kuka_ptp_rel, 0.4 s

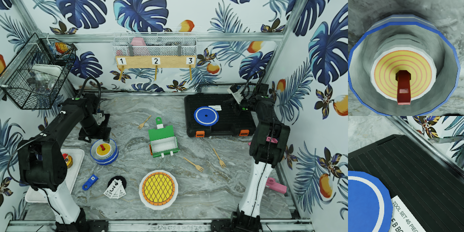R joints -16 133 112 -35 -56 -54, 563 -329 141, 53 72 -46, 81 -58 2, 0. L joints 3 106 91 -74 1 0, 349 284 127, 0 -1 -100, -4 -100 1, 81. Camera -127 -58 898, 63 0 -78, -1 -100 0

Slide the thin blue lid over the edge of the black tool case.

R: PTP_REL {A1 -0.05, A2 0.60, A3 0.76, A4 0.28, A5 -0.14, A6 0.18}
R: GRIP(0.3)
L: PTP_REL {A1 0.07, A2 0.35, A3 0.02, A4 0.08, A5 0.05, A6 0.05}
L: GRIP(81.9)
